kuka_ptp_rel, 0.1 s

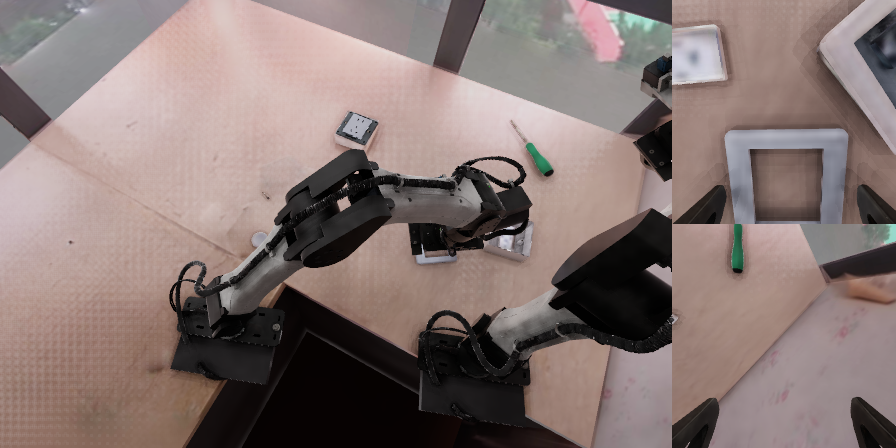R joints -36 91 104 -71 1 -70, 308 -452 298, 42 -32 -85, 44 -75 50, 94. L joints -65 130 100 -57 -14 -78, 228 -157 23, 24 5 -97, 23 -97 1, 93. Camera -114 6 733, 44 7 -90, 15 -99 0

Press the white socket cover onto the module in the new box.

R: GRIP(93.6)
L: PTP_REL {A1 -0.03, A2 -0.16, A3 -0.02, A4 -0.01, A5 -0.05, A6 -0.03}
L: GRIP(93.6)
